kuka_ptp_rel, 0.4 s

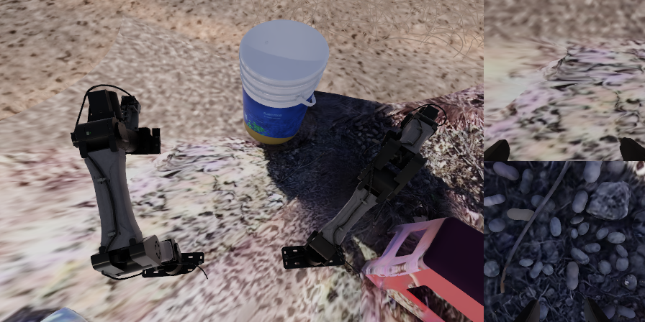R joints -46 125 106 -54 -3 -11, 348 -574 47, 23 -15 -96, -57 -82 -1, 38. L joints 11 77 101 -84 8 11, 280 267 290, 50 -2 -87, -2 -100 1, 92. Camera -155 1 931, 49 -2 -87, -6 -100 -1

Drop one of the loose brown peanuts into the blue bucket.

R: PTP_REL {A1 0.03, A2 0.13, A3 -0.24, A4 0.40, A5 -0.06, A6 -0.01}
R: GRIP(37.9)
